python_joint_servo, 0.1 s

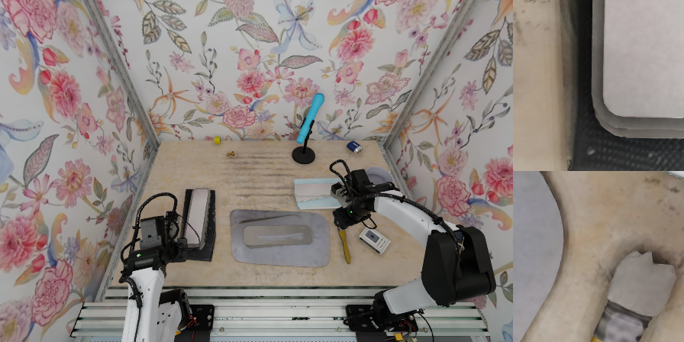R joints 12 87 57 -48 -2 -12, 294 -239 77, 20 7 -98, 39 -92 2, 55. L joints 13 40 31 -51 6 10, 186 330 98, 49 2 -87, 3 -100 -1, 39. Camera -124 67 863, 64 1 -77, 0 -100 -1
right.servo_j([0.201, 1.524, 1.001, -0.836, -0.031, -0.205])
right.gripper.move(0.055)
left.servo_j([0.235, 0.704, 0.536, -0.897, 0.096, 0.175])
left.gripper.move(0.039)

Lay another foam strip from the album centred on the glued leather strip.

right.servo_j([0.165, 1.779, 1.312, -0.936, -0.132, -0.730])
right.gripper.move(0.063)
left.gripper.move(0.038)
